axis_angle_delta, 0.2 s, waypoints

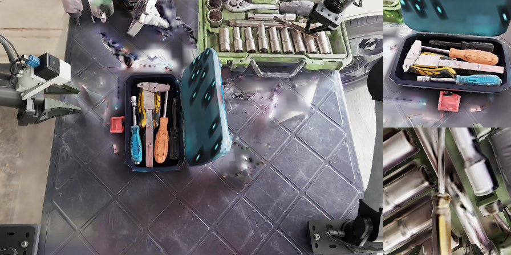R 513 -353 76, 9 18 -98, 88 -47 0, 37. L 257 193 160, 11 -81 -58, -99 -14 1, 39. Camera -2 0 704, 35 -6 -94, -2 -100 5

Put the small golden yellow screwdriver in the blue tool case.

right position: -0.2 0.1 -0.9; rotation: -0.20 0.97 -0.13 1.0; gripper: 3.8
left position: 0.0 0.0 0.0; rotation: -0.76 -0.34 -0.55 0.1; gripper: 4.0
